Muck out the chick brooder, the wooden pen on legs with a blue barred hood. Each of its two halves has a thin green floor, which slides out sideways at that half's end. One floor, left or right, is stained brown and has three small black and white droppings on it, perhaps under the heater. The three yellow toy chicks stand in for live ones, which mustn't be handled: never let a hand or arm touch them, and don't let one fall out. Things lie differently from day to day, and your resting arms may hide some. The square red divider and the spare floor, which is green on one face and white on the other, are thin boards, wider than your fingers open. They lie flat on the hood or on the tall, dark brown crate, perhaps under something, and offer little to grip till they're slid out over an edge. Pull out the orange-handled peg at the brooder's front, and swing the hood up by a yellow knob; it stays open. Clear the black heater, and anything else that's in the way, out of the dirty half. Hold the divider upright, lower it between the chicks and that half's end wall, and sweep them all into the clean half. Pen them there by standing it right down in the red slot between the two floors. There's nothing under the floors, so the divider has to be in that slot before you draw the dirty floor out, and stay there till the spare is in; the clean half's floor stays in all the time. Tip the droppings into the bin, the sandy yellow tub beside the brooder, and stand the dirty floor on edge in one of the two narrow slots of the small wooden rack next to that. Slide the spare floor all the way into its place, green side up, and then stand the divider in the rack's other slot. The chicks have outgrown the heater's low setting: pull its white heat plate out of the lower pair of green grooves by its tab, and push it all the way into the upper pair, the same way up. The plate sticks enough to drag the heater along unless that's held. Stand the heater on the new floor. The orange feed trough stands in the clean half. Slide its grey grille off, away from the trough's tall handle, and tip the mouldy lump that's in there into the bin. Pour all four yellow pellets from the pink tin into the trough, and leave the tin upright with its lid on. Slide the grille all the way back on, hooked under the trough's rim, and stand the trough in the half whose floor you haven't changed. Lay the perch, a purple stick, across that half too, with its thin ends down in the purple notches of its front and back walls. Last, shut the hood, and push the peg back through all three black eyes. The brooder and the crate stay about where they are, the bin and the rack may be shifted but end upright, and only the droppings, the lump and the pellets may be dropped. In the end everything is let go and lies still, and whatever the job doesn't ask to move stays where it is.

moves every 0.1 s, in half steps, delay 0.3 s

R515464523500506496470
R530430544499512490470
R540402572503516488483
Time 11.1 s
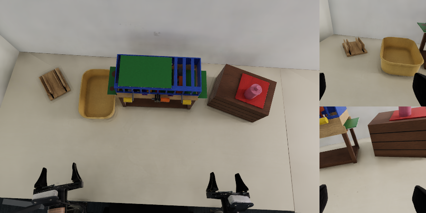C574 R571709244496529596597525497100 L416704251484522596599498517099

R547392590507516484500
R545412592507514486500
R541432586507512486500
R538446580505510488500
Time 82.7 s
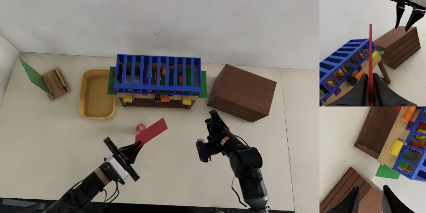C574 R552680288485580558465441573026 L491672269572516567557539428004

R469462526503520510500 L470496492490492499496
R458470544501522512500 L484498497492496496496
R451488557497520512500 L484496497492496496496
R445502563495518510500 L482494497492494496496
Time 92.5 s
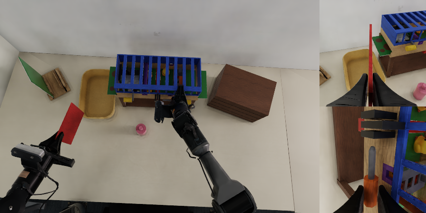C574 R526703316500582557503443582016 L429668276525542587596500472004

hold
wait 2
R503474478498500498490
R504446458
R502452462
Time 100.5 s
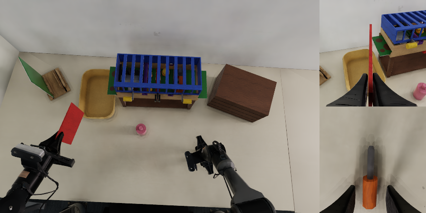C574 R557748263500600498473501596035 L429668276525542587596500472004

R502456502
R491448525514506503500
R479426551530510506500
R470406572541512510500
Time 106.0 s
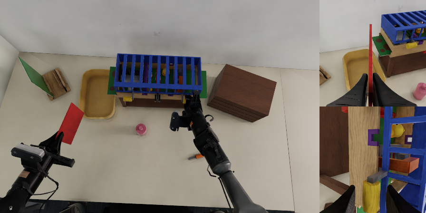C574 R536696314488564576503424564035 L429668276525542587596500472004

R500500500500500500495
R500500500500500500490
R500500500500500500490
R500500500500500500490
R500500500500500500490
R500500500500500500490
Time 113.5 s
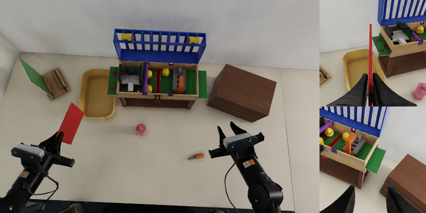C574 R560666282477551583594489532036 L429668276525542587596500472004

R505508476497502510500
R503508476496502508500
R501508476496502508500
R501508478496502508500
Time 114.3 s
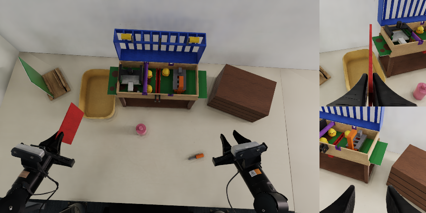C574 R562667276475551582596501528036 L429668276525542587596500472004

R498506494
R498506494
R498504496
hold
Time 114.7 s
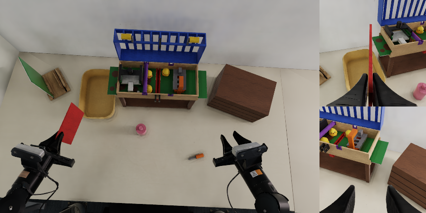C574 R562668275475551582596502528036 L429668276525542587596500472004

hold
hold
R477506517502496500500
R452510537504492502500
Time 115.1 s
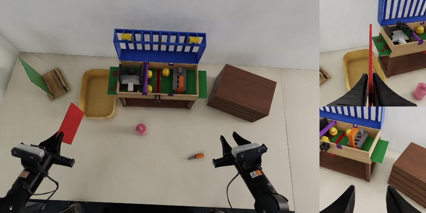C574 R562668275475551582596502528036 L429668276525542587596500472004

R439512553506490502500
R439514563506492502500
R440516567504494502500
R438514567506492502500
R436506568508492502500
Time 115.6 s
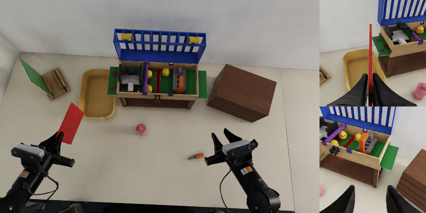C574 R554669278469549581594502535036 L429668276525542587596500472004

R434500568510492501500
R432500568510492503500
R432500568510490503500
R432502568510490503500
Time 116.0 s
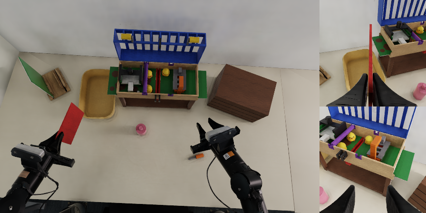C574 R543674288463549579592503540036 L429668276525542587596500472004

R430502568510490503500
R430502568510490503500
R429502566508490504500
R429504566508490504500
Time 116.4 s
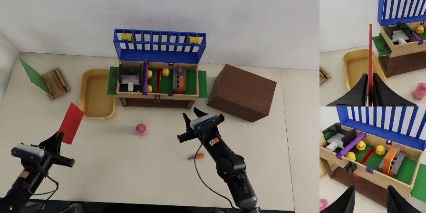C574 R530676298457546577588504547036 L429668276525542587596500472004

R429504564508490504500
R429506564510490501500
R429506564508490502500
R431506564508490502500
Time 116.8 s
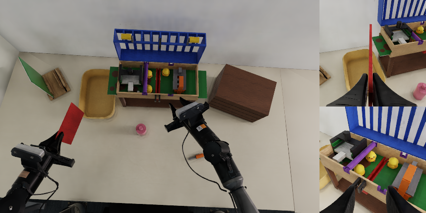C574 R520678307451544575585504552036 L429668276525542587596500472004

R429508564508490504500
R429510562508490504500
R427512562508488502500
R427512560506488502500
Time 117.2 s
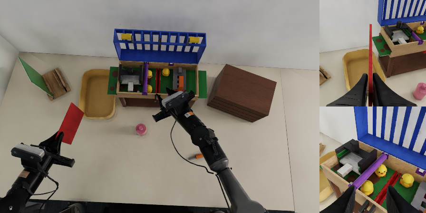C574 R508680316446541573581504558036 L429668276525542587596500472004

R429510554506488502500
R446508535504490502500
R453508529502492500500
R459508526502492500500
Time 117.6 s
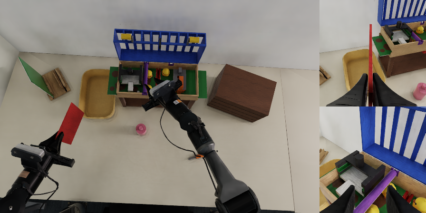C574 R498682327441537572578503563036 L429668276525542587596500472004

R461508524502492500500
R465510522502492500500
R469508518502494500500
R473506514
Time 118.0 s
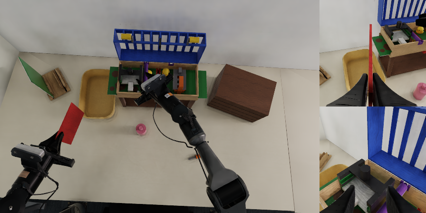C574 R490684332438535570575502566036 L429668276525542587596500472004

R477504511500496500500
R478504509
R478504509500494500500
R478506509
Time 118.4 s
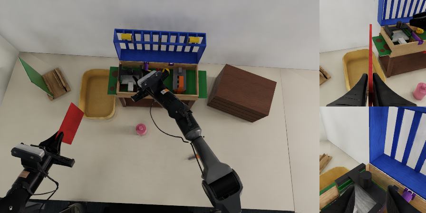C574 R487685336436535569574502567036 L429668276525542587596500472004

R482506507
R488504505
R492502500
R492500500
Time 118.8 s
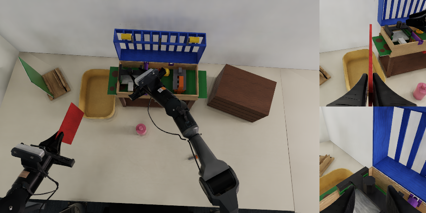C574 R484685337435534567572502569036 L429668276525542587596500472004

R492502500
R492500500
R494502500
R496502500
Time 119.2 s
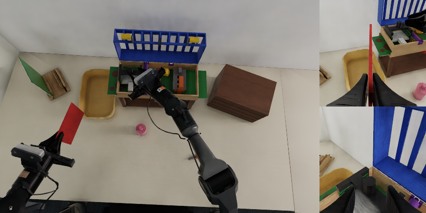C574 R484686337435535567572502569036 L429668276525542587596500472004

hold
hold
hold
hold
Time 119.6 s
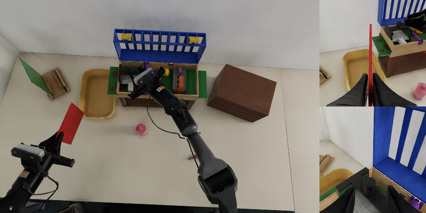C574 R484686337434535567572502569036 L429668276525542587596500472004

hold
hold
hold
hold
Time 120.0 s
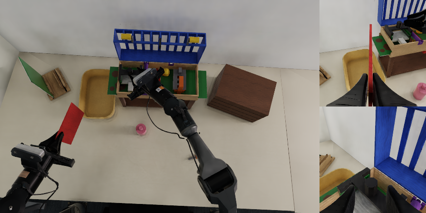C574 R483686337434535567572502570036 L429668276525542587596500472004

R492508508
R483514515
R481516517
R485516513
R486512509
R488508509
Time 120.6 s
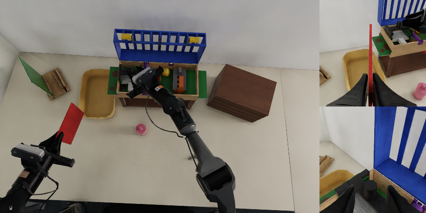C574 R482687339434534567572502569036 L429668276525542587596500472004

R491508511
R491508511
R491510513
R493508510
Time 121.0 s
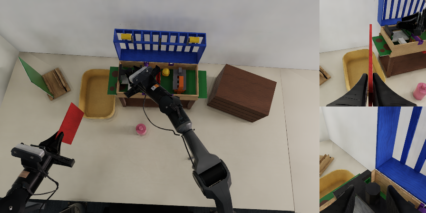C574 R479689340434535567572502570036 L429668276525542587596500472004

R494504506
R498502502
hold
hold
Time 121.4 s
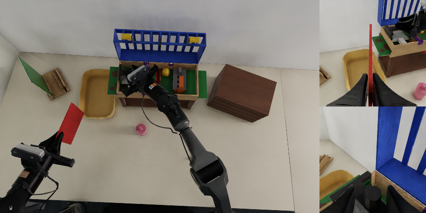C574 R477691342434535567572502570036 L429668276525542587596500472004

hold
R502498500
R504498502
R504500502500500502464
R504498502502500500464
R504500502500502500479
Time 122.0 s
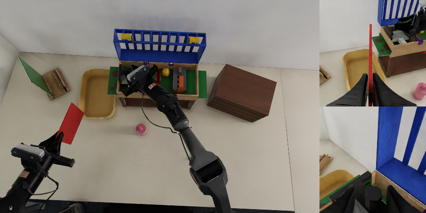C574 R477691342434535567572502570036 L429668276525542587596500472004

R502500500500502500483
R502500500500500500483
R502500500500500500483
R502476500
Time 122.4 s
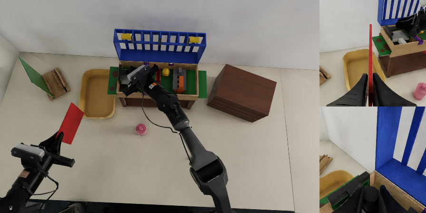C574 R478691343434535567572502570018 L429668276525542587596500472004

R502450498
R500428498
R502410498
R504428500
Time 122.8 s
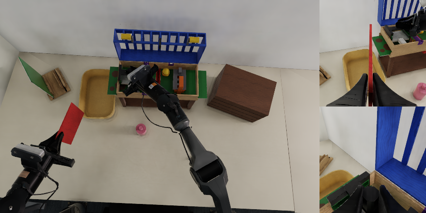C574 R478691342434536566571502570018 L429668276525542587596500472004

R504456500
R515464483
R524456465
R522454471
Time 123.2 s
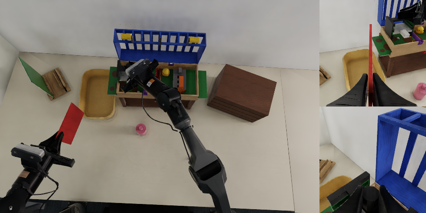C574 R477681342434536566571502570018 L429668276525542587596500472004

R515442487510502507490
R512448499512504507490
R512460505508504506490
R529452486508512508490
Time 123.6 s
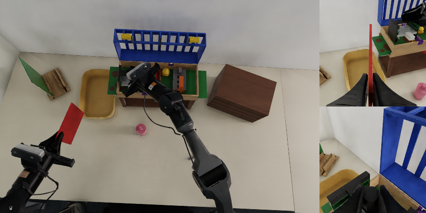C574 R479681337434540564570503571018 L429668276525542587596500472004

R546436467509518512490
R560426455509522514490
R544432466509518514490
R544444460509516514490
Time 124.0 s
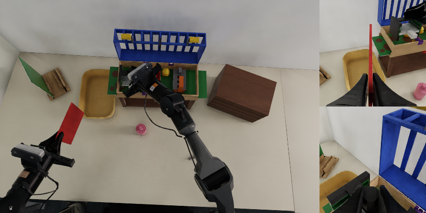C574 R481678335435539566572503569018 L429668276525542587596500472004

R547458451509516512490
R555464441509518510490
R542466454509514510490
R544466454509514510490
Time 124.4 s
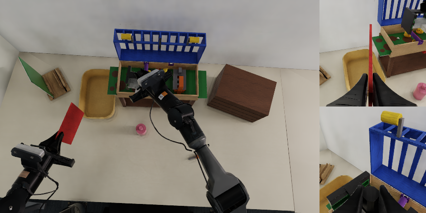C574 R490670329440534573578506562018 L429668276525542587596500472004

R549472447510514507490
R557478439509514510490
R546478455508512508490
R546482455510512507490
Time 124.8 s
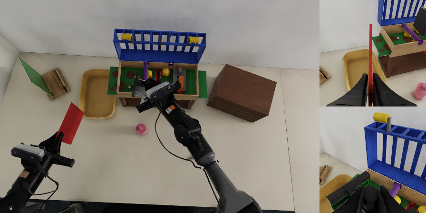C574 R497668319445531577582508556018 L429668276525542587596500472004

R549488449510512507490
R559492439508514508490
R544488454508510508490
R544492456508510508490
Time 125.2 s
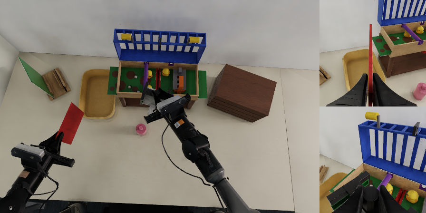C574 R507668309450527582586508550018 L429668276525542587596500472004

R549500451510512507490
R557508445510512507490
R544502458508510506490
R538514470508510504490
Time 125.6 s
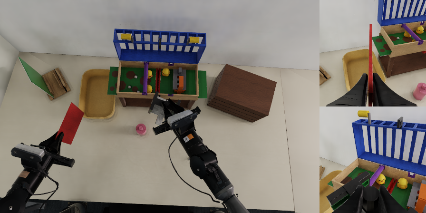C574 R513669302453525585588510546018 L429668276525542587596500472004

R539532474508512500490
R547548473506514502490
R533534482504510502490
R522536499502510502490
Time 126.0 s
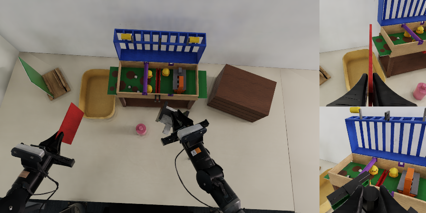C574 R521673294458522588591511541018 L429668276525542587596500472004

R515546511502510498490
R513562519502512496490
R509556518500510496490
R503560518500508494490
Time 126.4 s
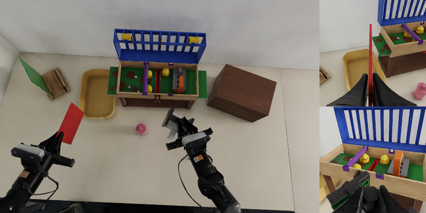C574 R527682291463523590593511535018 L429668276525542587596500472004

R501564522500506494490
R501576526498508494490
R499560518498504494490
R499560514500504494490
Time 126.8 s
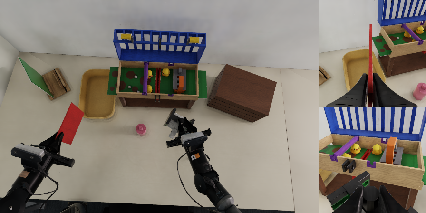C574 R528694294470527592595508529018 L429668276525542587596500472004

R499566512500504494490
R499576512500504494490
R499562510
R498552506500500496490
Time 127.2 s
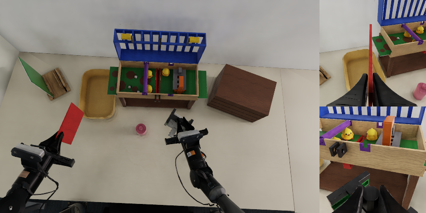C574 R529704296474530592596506526018 L429668276525542587596500472004

R498542502
R498540500502498496490
R498536498
R496528500500498498490
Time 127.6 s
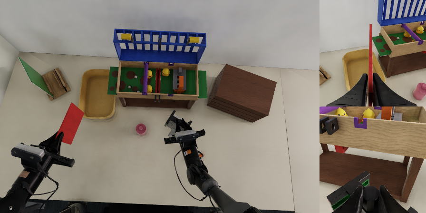C574 R530715297476533591597504524018 L429668276525542587596500472004

R496522500
R496520500
R496518500
R496518498502498498490
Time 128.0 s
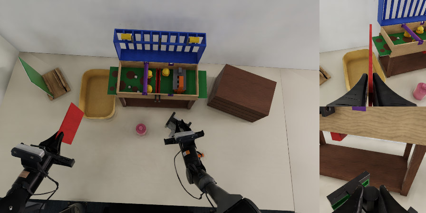C574 R530721297477535591597503523018 L429668276525542587596500472004

R496518498
R496514498
R496508498
R496502498
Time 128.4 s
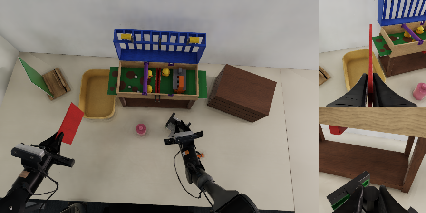C574 R530724297477536591597502523018 L429668276525542587596500472004

R496500498
hold
hold
hold
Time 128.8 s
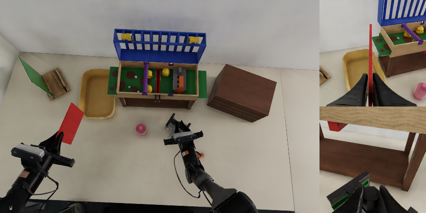C574 R530725297478536591597502523018 L429668276525542587596500472004

R498512500
R498520500
R498524500
R500522500
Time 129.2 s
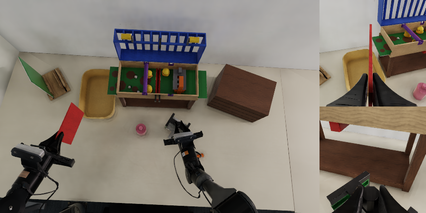C574 R530725297477535591597502524018 L429668276525542587596500472004

R500516500
R500516500
R500516500
R500516500
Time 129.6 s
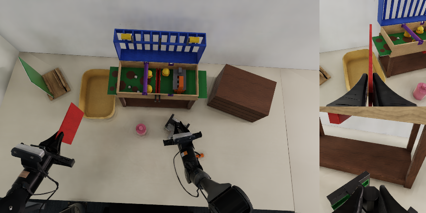C574 R529729297477535591597501524018 L429668276525542587596500472004

R500510500
R500508500
R502510498
R502510498
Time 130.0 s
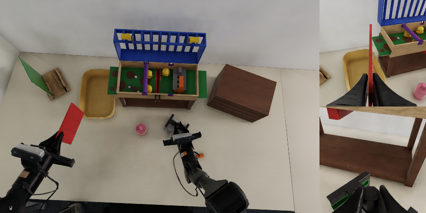C574 R529731297477534591597501524018 L429668276525542587596500472004

R502510498
R502510498
R500510498
R500508498
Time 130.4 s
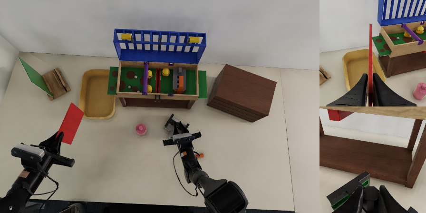C574 R529731297477533591597501524018 L429668276525542587596500472004

R500508498
R502508498
R502508498
R500508498
R500506498
R500506498
R502506498
R502506498
R502506498
R500504498
R500504498
R500504498
R502504500
R502504500
R500504498
R500504498
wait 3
R500504500498500500523
R500504500498500500523
R500500500500500500518
R502492502
R504492502
R504494502
R502494502
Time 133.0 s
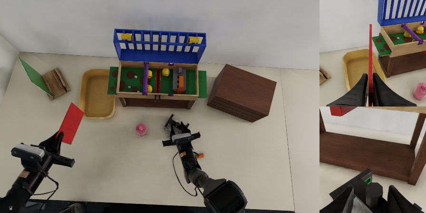C574 R528732297476535591597502525040 L429668276525542587596500472004

R507482484
R510470465
R513458451
R509448449
R502452470508500502500
R497462488508500502500
